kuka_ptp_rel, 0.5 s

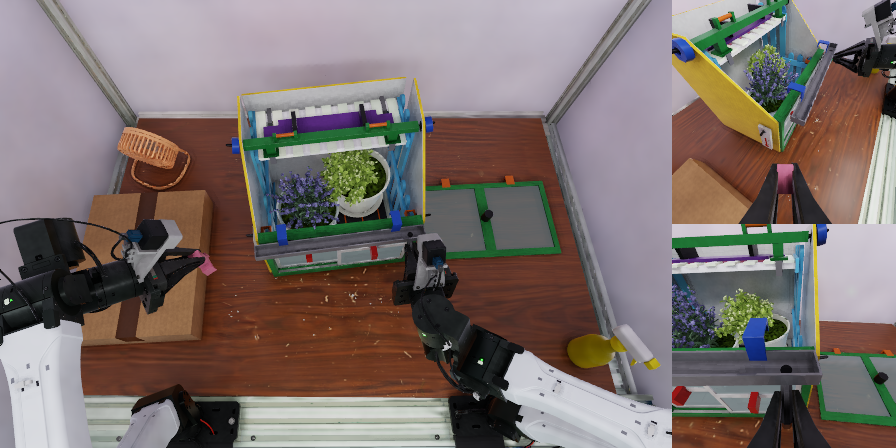R joints 55 58 27 11 46 17, 270 -125 202, 96 13 -23, 12 -99 -3, 10. L joints 20 61 67 -73 60 65, 232 232 284, 47 -75 -47, -85 -53 -1, 12. Camera 9 11 875, 42 0 -91, -2 -100 -1

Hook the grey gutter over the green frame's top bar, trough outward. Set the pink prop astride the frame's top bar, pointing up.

R: PTP_REL {A1 -0.05, A2 -0.04, A3 -0.30, A4 0.32, A5 -0.06, A6 -0.14}
R: GRIP(0.0)
L: GRIP(0.0)
